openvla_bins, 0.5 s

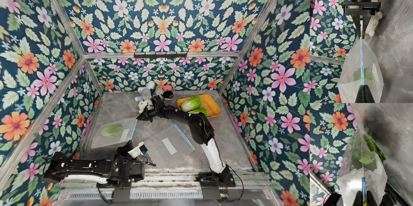R -116 109 876, -91 37 20, 42 78 47, 7. L -143 224 715, 3 -54 84, 41 77 48, 2. Camera 890, -1 -64 -77

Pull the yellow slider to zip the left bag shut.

128 120 140 128 128 128 0 129 128 128 128 128 128 0
